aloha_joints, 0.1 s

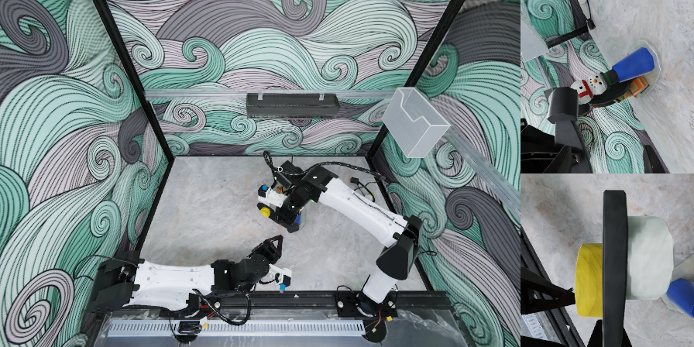R joints 47 100 100 -74 -15 -12, 225 1 208, 0 37 -93, 87 -46 -18, 8. L joints -80 64 27 14 -43 95, 162 14 166, 78 -55 -29, -1 46 -89, 56. Camera -138 68 869, 66 -1 -75, 0 -100 0
[-1.401, 1.120, 0.468, 0.240, -0.755, 1.660, 0.57, 0.821, 1.751, 1.751, -1.295, -0.259, -0.206, 0.08]

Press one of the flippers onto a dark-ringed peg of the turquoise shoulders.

[-1.375, 1.155, 0.502, 0.296, -0.725, 1.686, 0.56, 0.836, 1.761, 1.724, -1.214, -0.284, -0.164, 0.00]
